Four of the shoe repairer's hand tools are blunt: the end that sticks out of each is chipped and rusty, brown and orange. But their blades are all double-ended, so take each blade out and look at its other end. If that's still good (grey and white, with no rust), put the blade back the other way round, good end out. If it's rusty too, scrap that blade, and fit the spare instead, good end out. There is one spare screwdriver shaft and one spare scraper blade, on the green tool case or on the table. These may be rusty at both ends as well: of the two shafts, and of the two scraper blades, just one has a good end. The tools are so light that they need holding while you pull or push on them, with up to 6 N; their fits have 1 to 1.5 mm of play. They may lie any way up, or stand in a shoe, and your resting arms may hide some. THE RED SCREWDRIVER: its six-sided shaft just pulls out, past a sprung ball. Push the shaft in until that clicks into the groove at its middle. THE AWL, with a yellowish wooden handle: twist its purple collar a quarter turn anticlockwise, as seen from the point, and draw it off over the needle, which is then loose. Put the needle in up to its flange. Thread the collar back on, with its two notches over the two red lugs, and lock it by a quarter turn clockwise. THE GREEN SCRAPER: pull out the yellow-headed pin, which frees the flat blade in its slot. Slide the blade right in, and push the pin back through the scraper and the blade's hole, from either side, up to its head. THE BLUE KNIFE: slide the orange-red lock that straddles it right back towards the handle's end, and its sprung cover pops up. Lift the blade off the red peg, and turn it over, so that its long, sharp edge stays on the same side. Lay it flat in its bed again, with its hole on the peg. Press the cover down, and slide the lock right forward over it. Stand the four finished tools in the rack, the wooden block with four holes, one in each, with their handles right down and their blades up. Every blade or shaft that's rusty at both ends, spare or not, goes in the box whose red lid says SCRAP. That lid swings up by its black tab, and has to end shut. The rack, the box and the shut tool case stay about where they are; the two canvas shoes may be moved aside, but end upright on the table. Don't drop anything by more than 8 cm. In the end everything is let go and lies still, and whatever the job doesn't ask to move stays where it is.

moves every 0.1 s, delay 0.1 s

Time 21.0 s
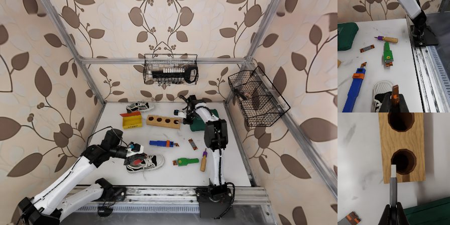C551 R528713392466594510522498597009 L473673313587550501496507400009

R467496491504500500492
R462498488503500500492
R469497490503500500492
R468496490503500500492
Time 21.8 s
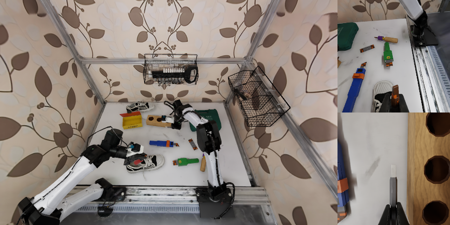C551 R507716384466594508516497599009 L473673313587550501496507400009

R467505490503501501492
R463509488502500500492
R469509489
R468513489501500500492
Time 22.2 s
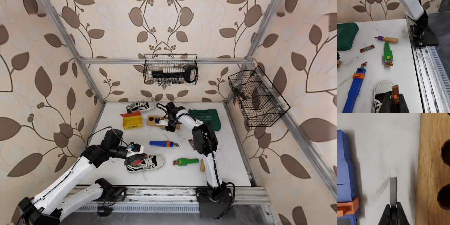C551 R496717380465593509513495599009 L473673313587550501496507400009

R468518490500501500492
R463522489500500499492
R469519491
R479523497
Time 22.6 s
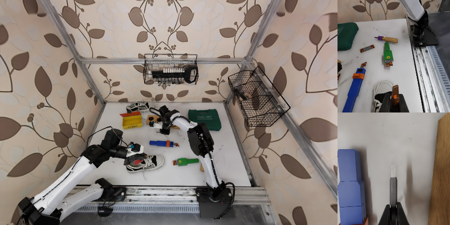C551 R488720376465593508510496599009 L473673313587550501496507400009

R491527504502503501492
R496522507502503501492
R499520504501503500492
R500514503
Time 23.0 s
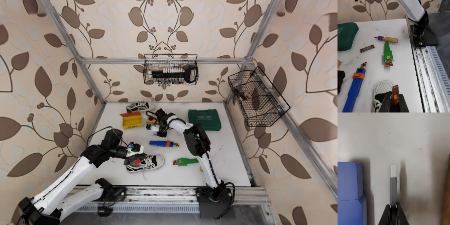C551 R482725374465593507508495600009 L473673313587550501496507400009

R501510502
R501509502
R502510501
R502508501500502499518
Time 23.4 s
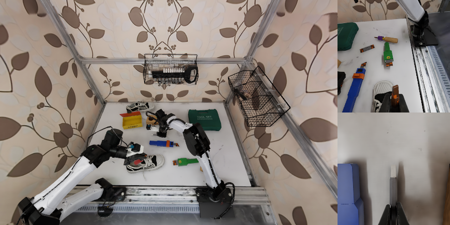C551 R482726375464593508509495599009 L473673313587550501496507400009

R501507500500502499518
R501505500500501499515
R500502500
hold
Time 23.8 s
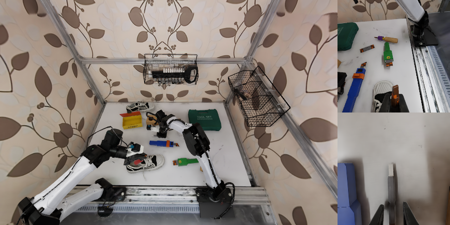C551 R482728375465593509511495599025 L473673313587550501496507400009

hold
R502491499
R503483499
R505475498
R504466498
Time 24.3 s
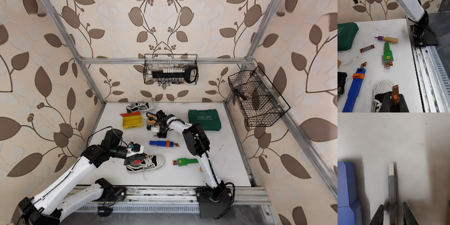C551 R483729374467594508511496599026 L473673313587550501496507400009

R514458497501506501529
R524452496502512502529
R528453495502514502515
R535458494501517502500
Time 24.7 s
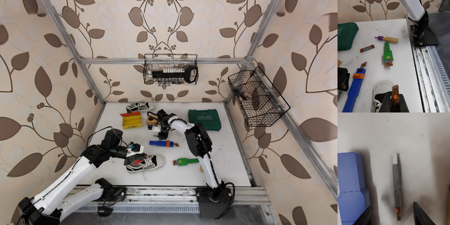C551 R488724372468595508517498599054 L473673313587550501496507400009

R537465493501519501500
R531474491500517500500
R532473493501518501500
R534472493502520501500
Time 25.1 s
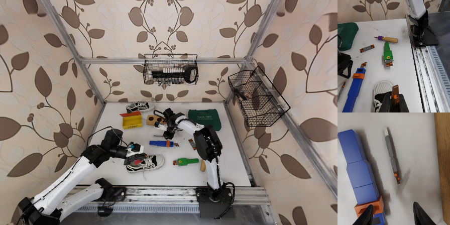C551 R499717369471595511534499594054 L473673313587550501496507400009

R529475493502517501500
R532475495502519501500
R534477495502520501500
R530481493501516501500
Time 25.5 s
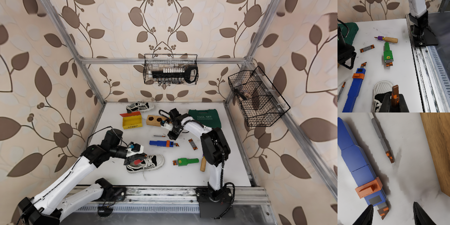C551 R509714366475596515550500586054 L473673313587550501496507400009

R533481494502518501500
R535482493502520501500
R529484492502516501500
R533485493502518500500
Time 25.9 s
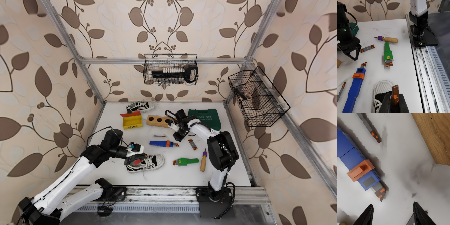C551 R518713364478596517564501577054 L473673313587550501496507400009

R535487493502519500500
R529489493502516500500
R531490494502517500500
R529491495503516500500
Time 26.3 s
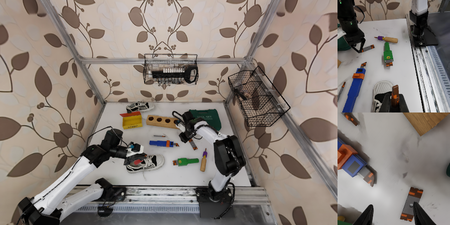C551 R529713361483597519577501564054 L473673313587550501496507400009

R530492493502516500500
R521490497503512500500
R516490499504510500500
R514493498504508500500
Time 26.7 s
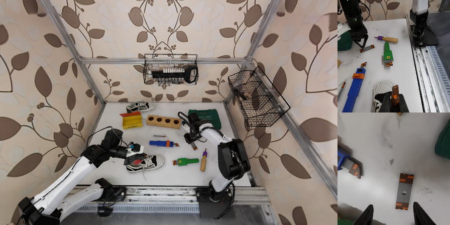C551 R538713359488597520587501550054 L473673313587550501496507400009

R515494497503508500500
R514493499504507501500
R512491501504506501500
R510491501504505501500
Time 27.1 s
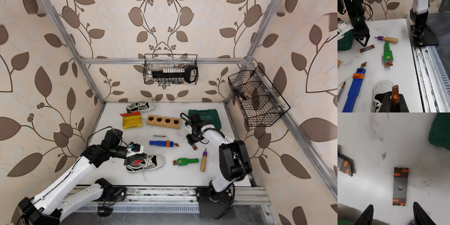C551 R542715357490597520590501544054 L473673313587550501496507400009

R509491501504505500500
R509492500504505500500
R508491500504504500500
R506490501504503500500
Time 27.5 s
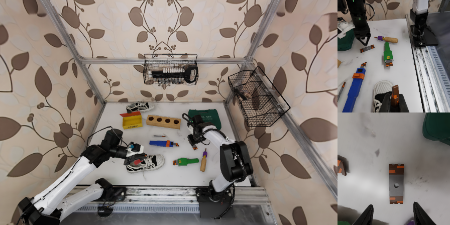C551 R545716356491598520592501539054 L473673313587550501496507400009

R504489502505502500500
R502489502505501501500
R502489502505501501500
R502489503504500501500
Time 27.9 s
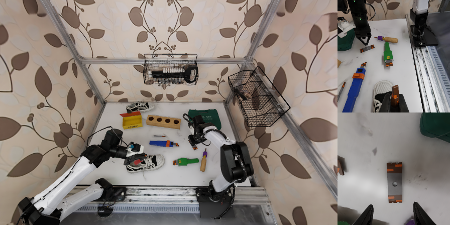C551 R546716356491598520593501537054 L473673313587550501496507400009

R501489503504500500500
R501490502504500500500
R500493502
R500497501
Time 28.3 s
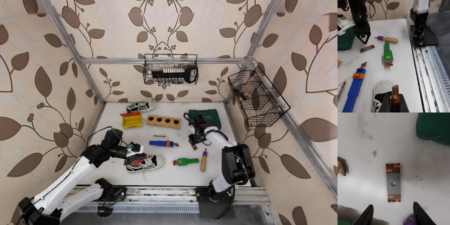C551 R546713356490597523593500537054 L473673313587550501496507400009

hold
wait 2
R499516501499498500500
R499531502499497500500
R499543502499496500500
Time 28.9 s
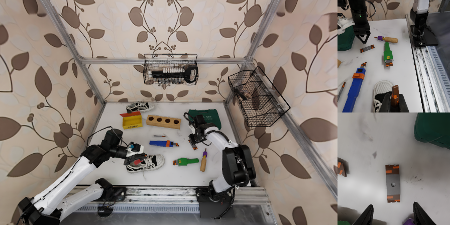C551 R546713357490596525593500537054 L473673313587550501496507400009

R499541503499496500500
R498532507501497500500
R497523511502498501500
R497522510
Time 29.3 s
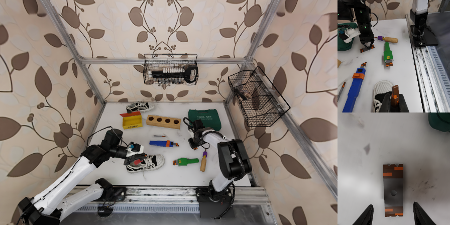C551 R546726356491597522592500539054 L473673313587550501496507400009

R498520506
R499517502
R499512501
R499508501
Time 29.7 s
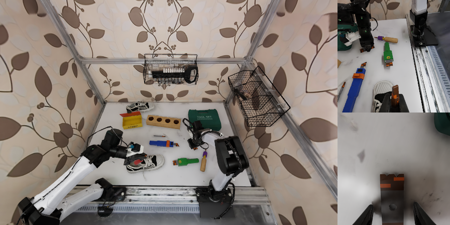C551 R546730358490597524592499539054 L473673313587550501496507400009

R499507499
R500508498
R500508497
R500508497
